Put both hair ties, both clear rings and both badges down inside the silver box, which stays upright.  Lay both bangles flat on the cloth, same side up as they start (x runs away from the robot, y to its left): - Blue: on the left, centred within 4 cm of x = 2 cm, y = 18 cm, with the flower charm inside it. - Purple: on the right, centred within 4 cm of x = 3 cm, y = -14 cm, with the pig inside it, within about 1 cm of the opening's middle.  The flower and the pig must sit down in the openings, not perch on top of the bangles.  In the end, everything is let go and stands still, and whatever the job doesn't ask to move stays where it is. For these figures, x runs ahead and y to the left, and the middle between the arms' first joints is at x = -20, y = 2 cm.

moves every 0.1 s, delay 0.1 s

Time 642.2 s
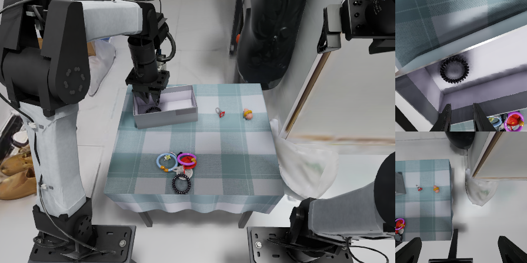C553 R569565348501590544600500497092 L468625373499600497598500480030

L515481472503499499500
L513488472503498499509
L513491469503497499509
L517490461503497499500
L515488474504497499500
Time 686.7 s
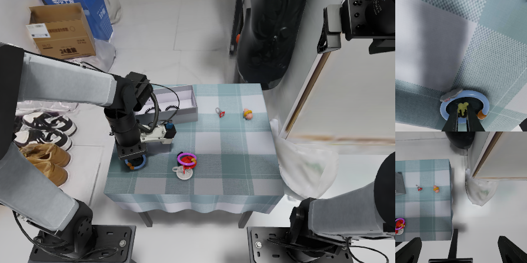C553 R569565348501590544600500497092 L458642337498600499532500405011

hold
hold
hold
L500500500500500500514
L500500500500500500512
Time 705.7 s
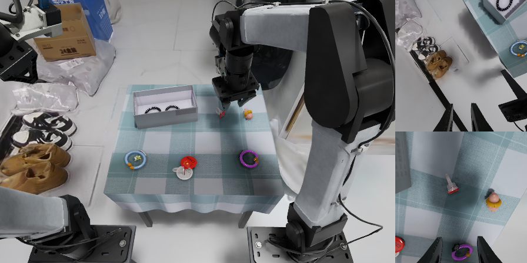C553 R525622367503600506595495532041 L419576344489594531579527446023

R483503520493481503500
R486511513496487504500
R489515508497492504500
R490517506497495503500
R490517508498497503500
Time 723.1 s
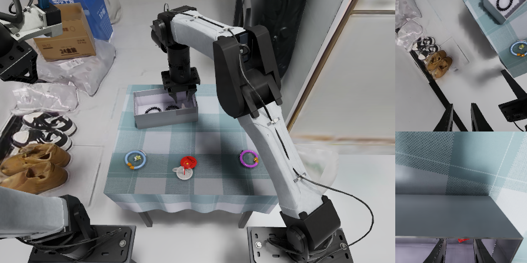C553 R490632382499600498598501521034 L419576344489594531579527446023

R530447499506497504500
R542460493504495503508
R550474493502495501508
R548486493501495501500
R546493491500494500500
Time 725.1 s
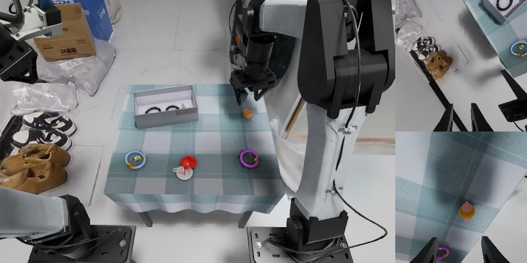C553 R538625374500600496594501535053 L419576344489594531579527446023

R507508496
R507509496
R507510496
R506510495
R506508495
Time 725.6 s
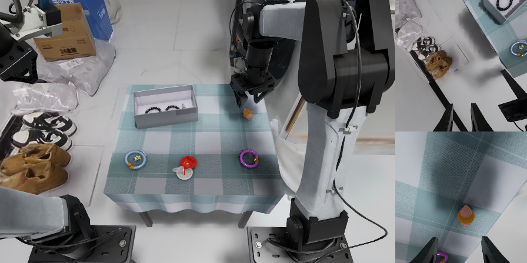C553 R538628374500600497593501536053 L419576344489594531579527446023

R506506495
R506505495
R506505496
R506505496
R506505496
R506505495
R506505495
R504503496
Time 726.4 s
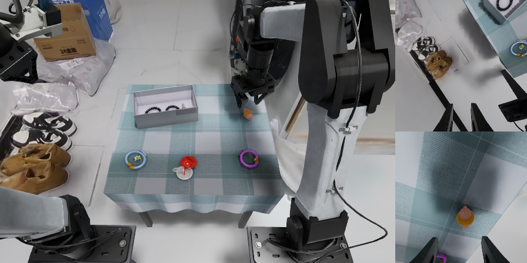C553 R539629374500600497593501536053 L419576344489594531579527446023

R503502497
R503501497
R503501497
R502501497
R503501497
R503501497
R503501497
R503501497
R503501497
R502500498
hold
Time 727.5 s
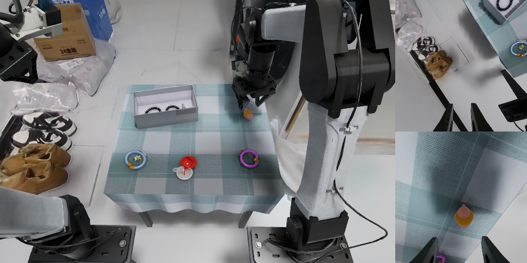C553 R540630373500600496593501536053 L419576344489594531579527446023

R499498500
R499498501
R499497501
R499497501
R499497501
R500505502
R500512504
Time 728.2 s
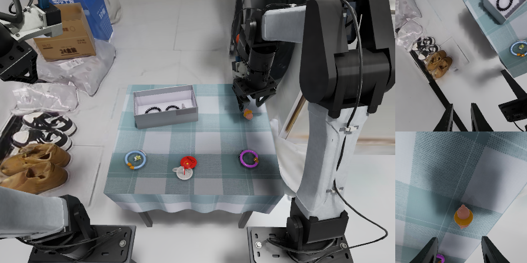C553 R540631373500600496593501536053 L419576344489594531579527446023

R501516502
R501518500
R501519498
R501519498497501500500
R501517498497501500500
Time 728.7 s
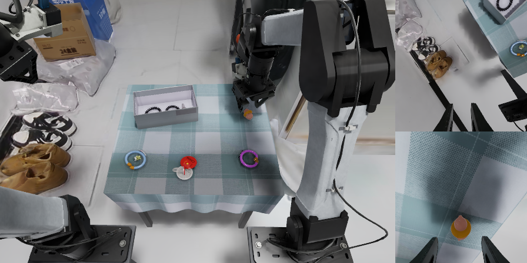C553 R540634375500600499593501536053 L419576344489594531579527446023

R501516498
R500517498497500500500
R500516498497500500500
R500513497497500500500
R501510497497500500500
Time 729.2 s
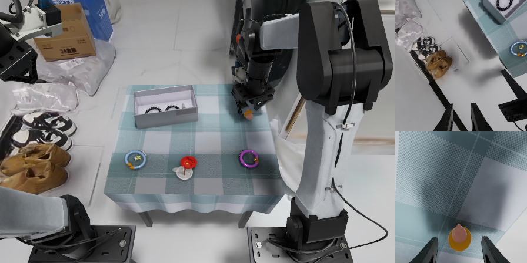C553 R540638375500600499593501536053 L419576344489594531579527446023

R501509497
R501509497
R500509497
R500508497
R500508497
R500507498
R500505498
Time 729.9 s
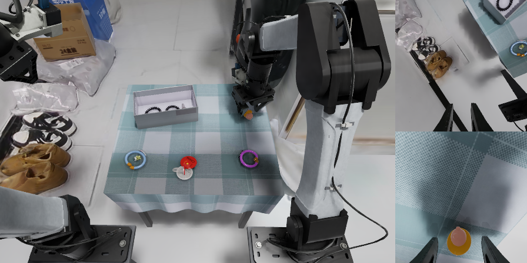C553 R541639375500600498593501536053 L419576344489594531579527446023

R500505498
R500505498
R500505498
R500505498
R499504499
R500503499
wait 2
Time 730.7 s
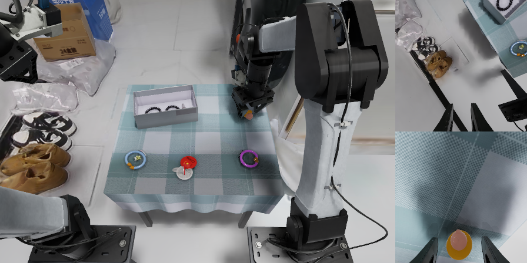C553 R541640375500600497593501536053 L419576344489594531579527446023

hold
R499500500500500500495
R499500500500500500495
R499500500500500500492
R499500500500500500492
R499500500500500500492
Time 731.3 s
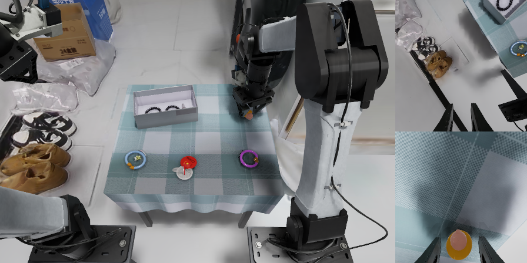C553 R541640375500600497593501536044 L419576344489594531579527446023

R499500500500500500492
R499500500500500500492
R499500500500500500492
R499500500500500500492
R500500500500500500492
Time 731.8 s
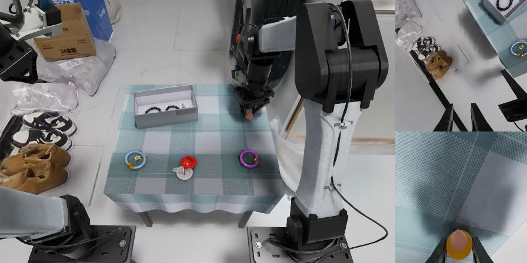C553 R541640375500600497593501536030 L419576344489594531579527446023

R499500500500500500492
R499500500500500500492
R499500500500500500495
R500500500500500500506
hold
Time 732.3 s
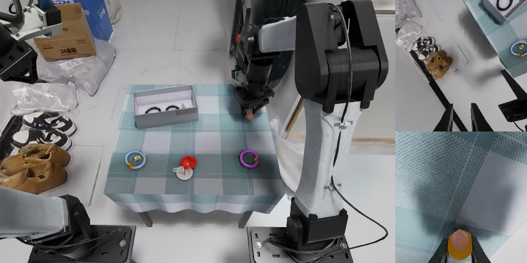C553 R541640375500600497593501536027 L419576344489594531579527446023

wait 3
R499487505502500500500
R498474510505500501500
R498460506505498501500
R497448503506495501500
R496451501508488501500
R496460502509481502500
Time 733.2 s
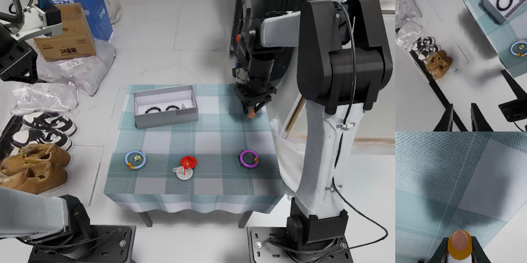C553 R541634372500600494593502538027 L419576344489594531579527446023

R496472496506476501500
R496480489503473501500
R496484482502471500500
R495484479502470500500
R493484479502470501500
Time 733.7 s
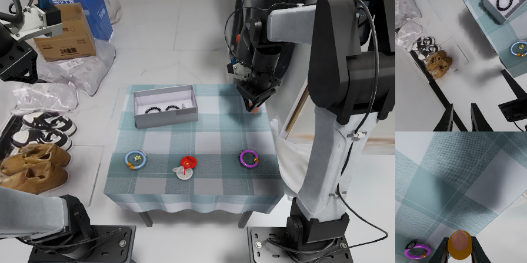C553 R541628370500600498579501561027 L419576344489594531579527446023

R493484480502470501500
R493486480502470501500
R493486479502469501500
R493487479502469501500
R493486479503469501500
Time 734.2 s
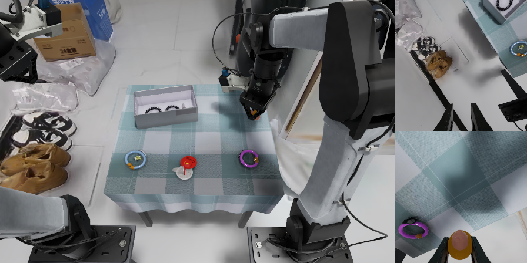C553 R541627361501600497554502584027 L419576344489594531579527446023

R493487479502470501500
R493487480502470501500
R493488480502470501500
R493489479502470501500
R494489479502470501500
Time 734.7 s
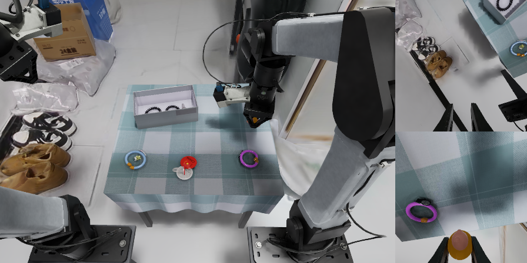C553 R539625354501600497521503598027 L419576344489594531579527446023

R494489479502470501500
R494489479502470501500
R494490478501470501500
R495491478501470500500
R496492478501470500500
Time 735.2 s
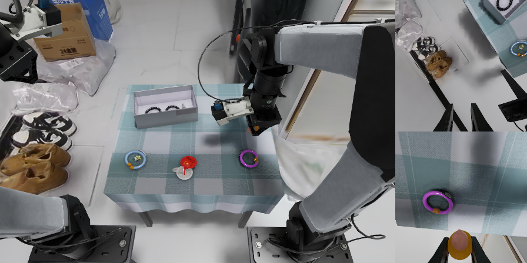C553 R538623346502600498487502599027 L419576344489594531579527446023

R496493480501470500500
R497494482500470500500
R497502486500477500500
R498507489501484500500
R498509491501490500500
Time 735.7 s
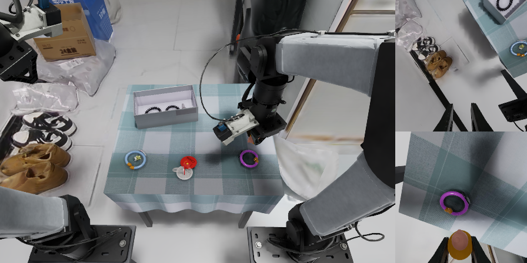C553 R537624339503600497457504590027 L419576344489594531579527446023

R497506495502494500500
R497503496502495500500
R498503497502496500500
R498503497502497500500
R498504497502497500500
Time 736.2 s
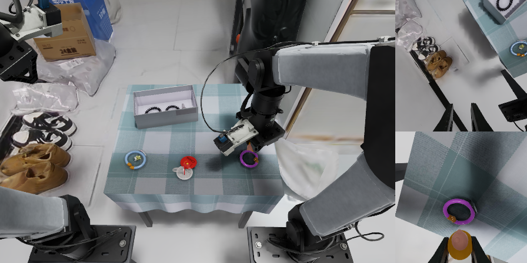C553 R536629337503600496452505587027 L419576344489594531579527446023

R498503497502497500500
R499500498502497500500
R499498499502497500500
R498496500502497500500
R498496500
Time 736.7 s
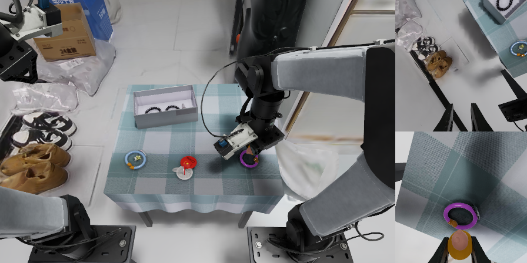C553 R536631337503600496451505587027 L419576344489594531579527446023

R498496500
R498496500
R498496500
R498496500
R499496500
R500497500
hold
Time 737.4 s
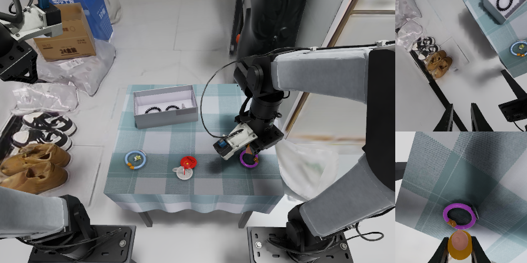C553 R536630337502600498449503586027 L419576344489594531579527446023

hold
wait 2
R500506500
R500512500
R500515500
R500515499
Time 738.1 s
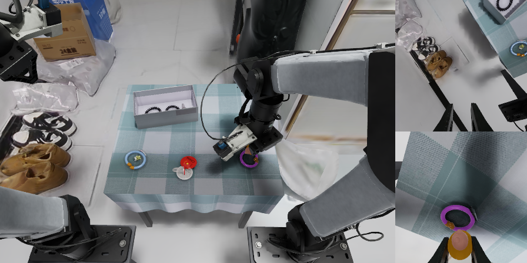C553 R536632337502600500449501586027 L419576344489594531579527446023

R500515498
R500514497
R500513498
R500513498
R501513498
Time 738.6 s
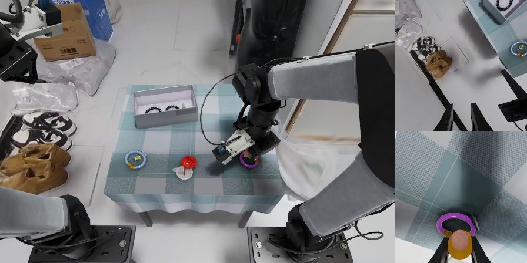C553 R535636337502600500448501586027 L419576344489594531579527446023

R501510498
R501506498
R501505498
R501504499
R501504499
R501504499
R500504499
R500504499
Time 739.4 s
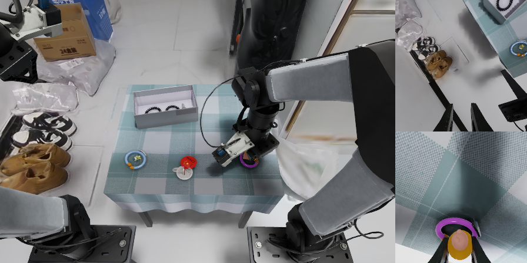C553 R535638337502600499448502586027 L419576344489594531579527446023

R500503499
R500503500
R500503500
R500502500
R500502499
R500502499
R500502499
R500502500
R500502499
R500502500
R500502500
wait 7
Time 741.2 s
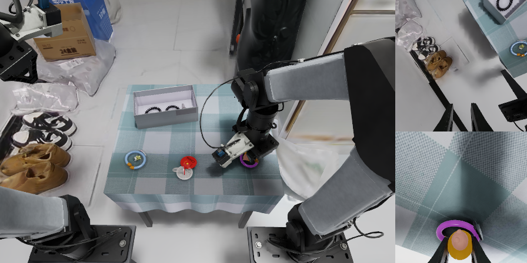C553 R535639337502600498448503585027 L419576344489594531579527446023

R500500500500501500514
R500500500500501500509
hold
R498500501
R498500501
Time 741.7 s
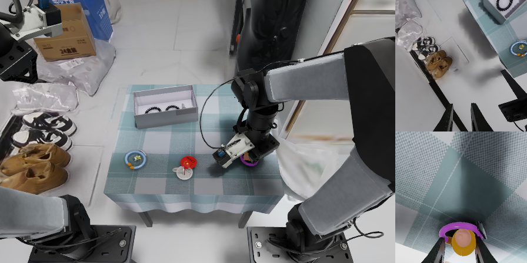C553 R536639336504600498448504586037 L419576344489594531579527446023

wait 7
R497487505502500502500
R495474510505500503500
R495460511505500503500
R497449510505500502500
R499448509505500502500
R507451507506502501500 L510507497498498499500
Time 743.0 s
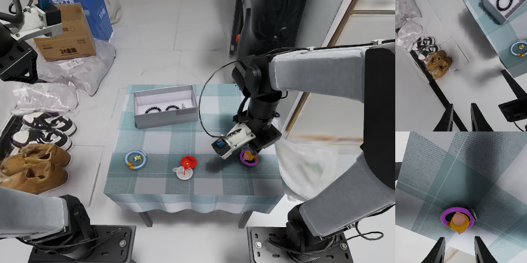C553 R535629338502600499449502586036 L419576344489594531579527446023

R515452505507504500500 L519513494497496498500
R521453504507506500500 L526518492496493498500
R529456505509509499500 L528520490496490498507
R535461505509510498500 L530522490497487498507
R538464502509511497500 L531523489497485498500
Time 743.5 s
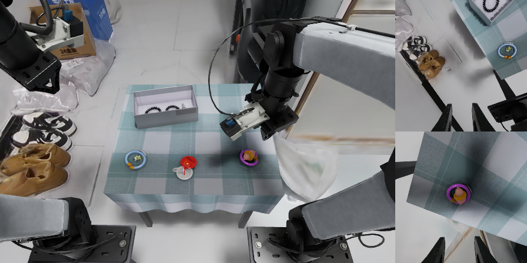C553 R540613339500600504457497590036 L429582342492596526581522445027

R530472502508507496500 L520517492498487499500
R531472501508506496500 L519517493498486499505
R536470499507508495500 L523519493498486499505
R542465499508510495500 L530523490496486498500
R532471499507506495500 L520517493498487499500
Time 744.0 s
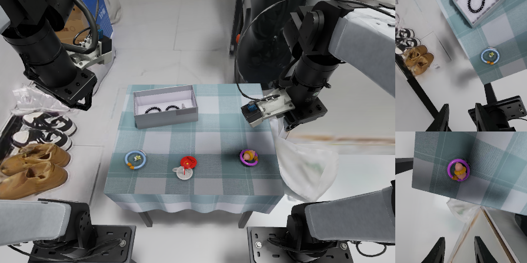C553 R552604339502599510471491595036 L442590338493598520586516452033

R532472498507506495500 L520517493498486499505
R535471496506507495500 L524520493497486499505
R540466496508509495500 L531525491496486499500
R530471497507506495500 L521520494496487499500
R530472495506506495500 L521521493496487500505
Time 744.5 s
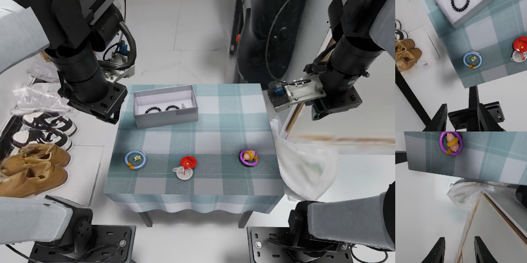C553 R564595340506598517484484597036 L454597334494599515591511461037

R534470494506507495500 L526523493496487499505
R540466494507509495500 L532528491495487499500
R529473494505506496500 L522522492495488499500
R527475493504506496500 L523521491495487499505
R529474493504507497500 L527523491495488498505
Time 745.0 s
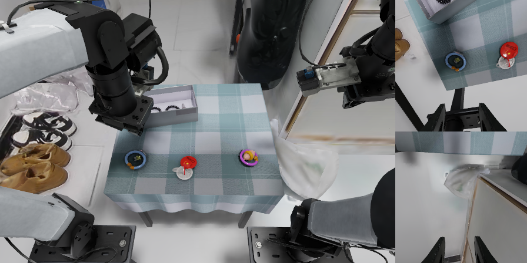C553 R576586339512596524497476597036 L465605332495599510595508471042

R536469494506509496500 L533528489494487498500
R526476494504506497500 L523523490494489499500
R513485494502502498500 L523522489494488499505
R504492493 L527525489495488499505
R503493493 L530528488494488499500
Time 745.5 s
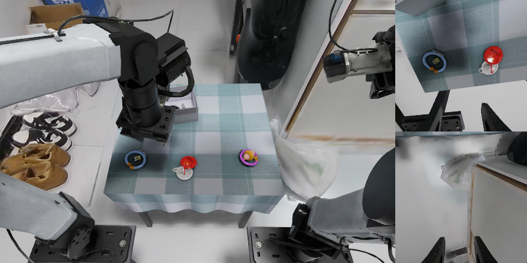C553 R586580339516595528506471596036 L477612329498600505598503481049

R503493493 L521524488494489500500
R503493493 L512523491495491500500
R503493493 L507524494497494500500
R503493493 L505525495497496501500
R502493495 L503523494497497502500
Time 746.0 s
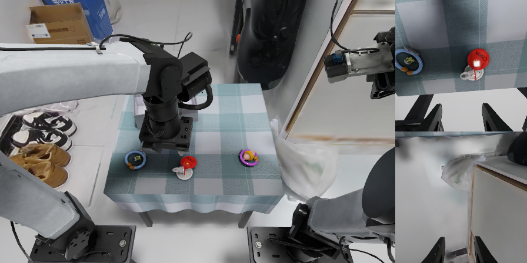C553 R586579339516595527506472596036 L485621327501600502599500490049

R502495496 L502520494497498502500
R501496497 L500517495498498502500
R501497497 L500516495498499502500
R501497497 L500515495498499503500
R501497497 L500515495498499503500
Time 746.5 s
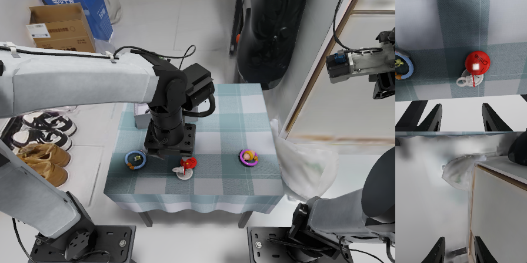C553 R586579338516595527505472596036 L487626327501600501600499492049

R501497497 L500515496498499502500
R501497498 L499512496498499502500
R500497498 L498510495498499502500
R500497498 L498508496
R500497498 L498507496
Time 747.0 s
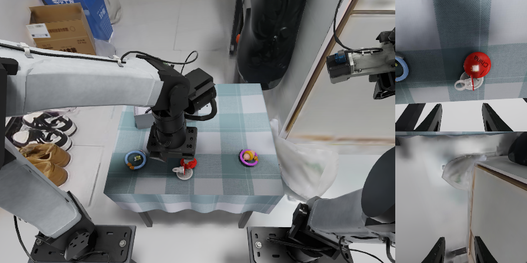C553 R586579338516595527505472596036 L487628326500600500600500492049

R500497498 L498507496
R500497498 L498507496
R501498498 L498507496
L498507496
L498507497
L498505497
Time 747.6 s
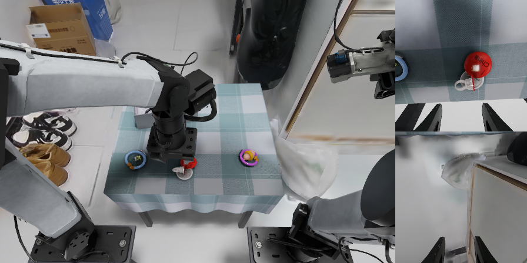C553 R586578338516595528505471596036 L487629326500600500600500493049

L499503498
L500502499
L500502499
L500502499
L500502499
L500502499
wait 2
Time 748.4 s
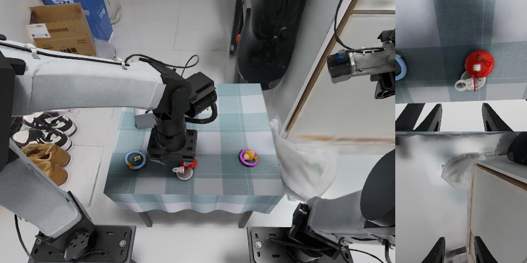C553 R586578337517595528505471596036 L487630325499600499600501493049

hold
L500509500
L501516500
L500518499
L500516498
L500512499
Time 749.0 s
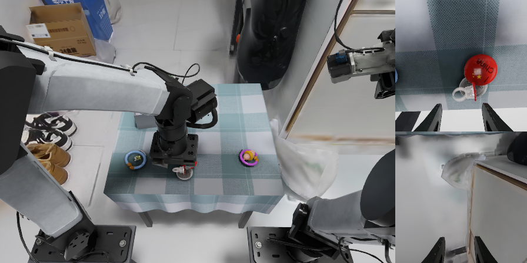C553 R586578337517595528505471596036 L488635326499600499600501493050

L500510499
L500508499
L500508500
L500508500
L500508499
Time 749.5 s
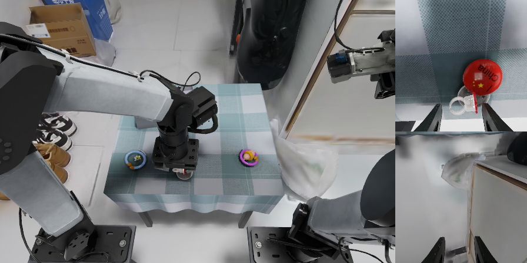C553 R586578337517595528505471596036 L488639326499600499600501493050

L500505499
hold
hold
hold
L500499500500500500495
L500499500500500500495
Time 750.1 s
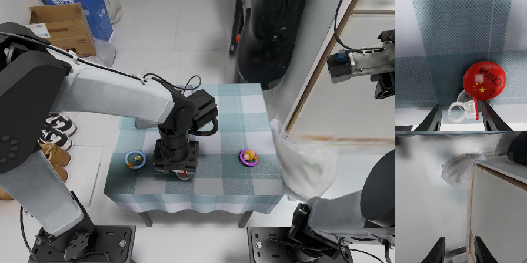C553 R586578337517595528505471596036 L488641325499600499600501493049

L500500500500500500492
L500500500500500500492
L500500500500500500492
L500500500500500500492
L500499500500500500492
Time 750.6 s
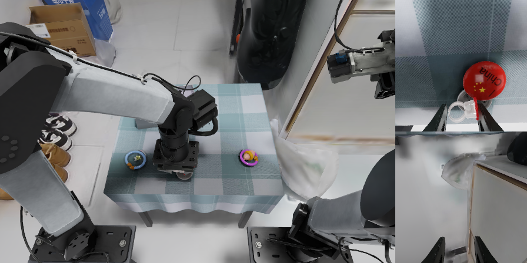C553 R586578337517595528505471596036 L488641325499600499600501493036

L500499500500500500492
L500500500500500500492
L500500500500500500495
L500499500500500500495
L500499500500500500506
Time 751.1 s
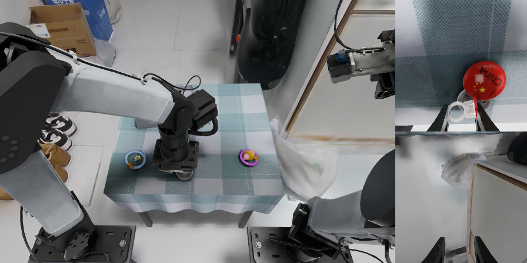C553 R586578337517595528505471596036 L488641325499600499600501493032

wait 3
L504486502502500498500
L507473504503500496500
L506454512504500496500
L507438523505500494500
L502448537506500494500
L494465545505501495500
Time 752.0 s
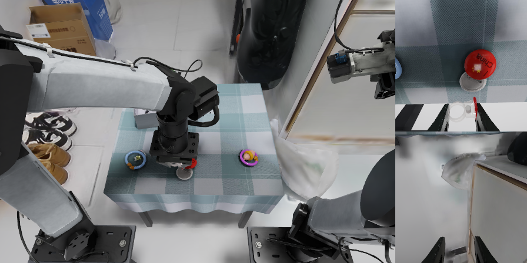C553 R586578337516595528505471596036 L488630326498600497600501494032

L487478546503502497500
L490486532502504499500
L490489532501505499500
L487488536501505500500
L484488545502504499500
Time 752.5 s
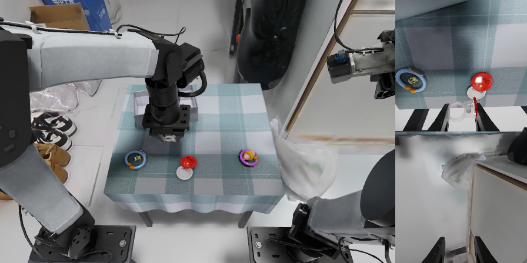C553 R586578337516595528505471596036 L483624340501600499600499496032

L489489533502504499500
L488489533501505500500
L487488537501504500500
L483488546502503500500
L487490533502503500500
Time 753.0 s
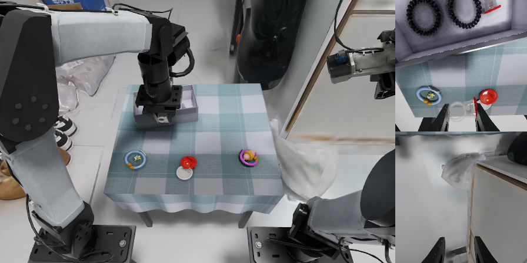C553 R586578337516595528505471596036 L478621354500600498600500495032

L487490533502504500500
L484490536501504500500
L481490545502503500500
L485492534502503500500
L490507526502504500500
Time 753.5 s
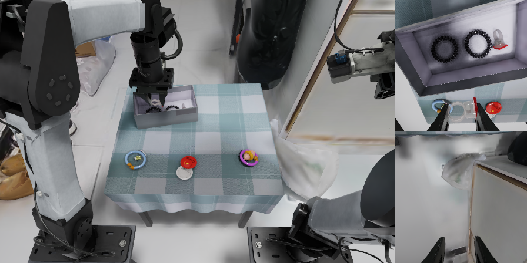C553 R586578337516595528505471596036 L472620367500600497600500495032

L492519523502504501500
L491527524
L491519518
L492516512
L494515510
